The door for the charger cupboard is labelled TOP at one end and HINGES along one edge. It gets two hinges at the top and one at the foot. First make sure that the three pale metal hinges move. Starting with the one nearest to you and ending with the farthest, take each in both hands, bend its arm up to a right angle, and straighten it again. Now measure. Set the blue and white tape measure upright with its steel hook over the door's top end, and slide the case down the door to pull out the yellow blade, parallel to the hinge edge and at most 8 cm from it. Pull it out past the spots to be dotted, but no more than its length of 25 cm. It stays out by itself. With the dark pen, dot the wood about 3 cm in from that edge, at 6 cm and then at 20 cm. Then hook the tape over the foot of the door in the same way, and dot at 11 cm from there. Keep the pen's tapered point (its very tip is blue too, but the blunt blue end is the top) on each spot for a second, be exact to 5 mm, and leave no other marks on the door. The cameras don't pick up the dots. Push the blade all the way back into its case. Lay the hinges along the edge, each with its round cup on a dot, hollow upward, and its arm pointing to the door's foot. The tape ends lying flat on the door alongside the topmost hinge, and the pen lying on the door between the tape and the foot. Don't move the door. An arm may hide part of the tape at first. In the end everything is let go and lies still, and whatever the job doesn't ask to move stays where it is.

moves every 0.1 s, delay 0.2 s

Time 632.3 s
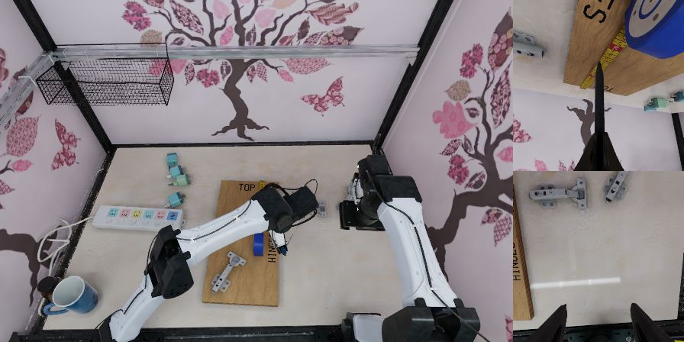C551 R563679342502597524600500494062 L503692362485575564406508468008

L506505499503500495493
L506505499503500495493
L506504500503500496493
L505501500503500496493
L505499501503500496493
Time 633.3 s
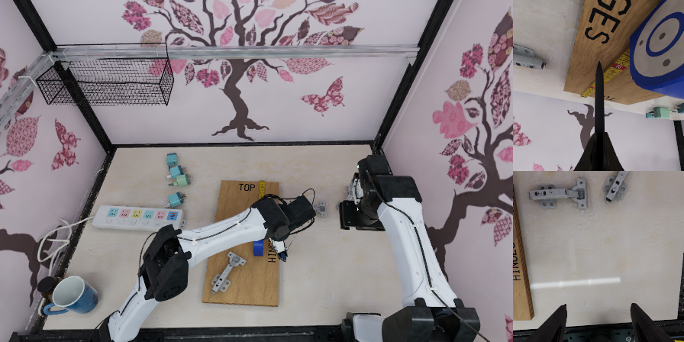C551 R563679342502597524600500494062 L504699361487574566406512468008

L502494499
L501495499
L501495499
L502495499
L502494500
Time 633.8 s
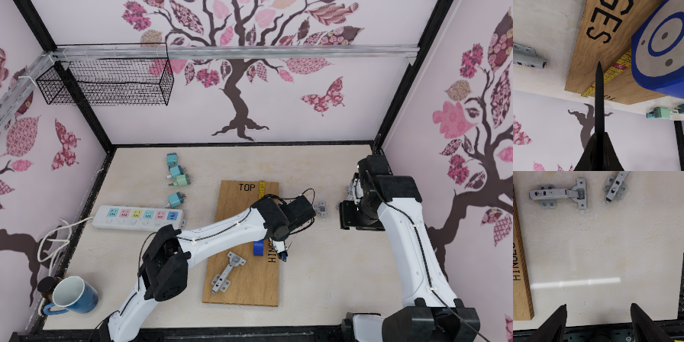C551 R563679342502597524600500494062 L504699361488574566406513468008

L502494500
L502494500
L502494500
L502494500
L502494500
L502495499
L501497500
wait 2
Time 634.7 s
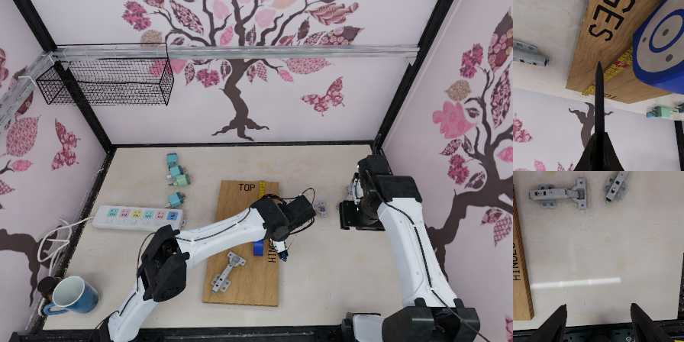C551 R563679342502597524600500494062 L504697361489574567406514468008

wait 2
L500502500
L500503500
L500505500499499501493
L500507500
L500508500
L500509499499500502493
L500508499499500503493
L500509500499500503493
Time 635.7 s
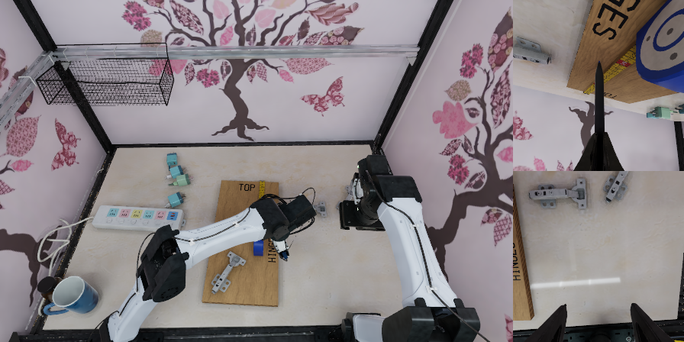C551 R563679342502597524600500494062 L504697361489573567407516468008

L500509499498500503493
L500509499498500503493
L500509499498500502493
L500509500
L501508500
L501509500
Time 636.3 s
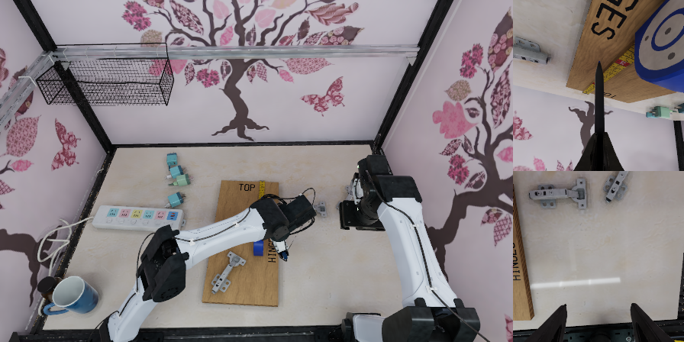C551 R563679342502597524600500494062 L504697361489573567407515468008

L501509500
L501509500
L501509500
L501508500
L501508500
L501508500
L501508500
L501508500
L501508500
L501509500
L501508500
L500508500
L500506500
L500506500
L500506500
L500506500
L501506500
L500506500
L500505500
L500505500
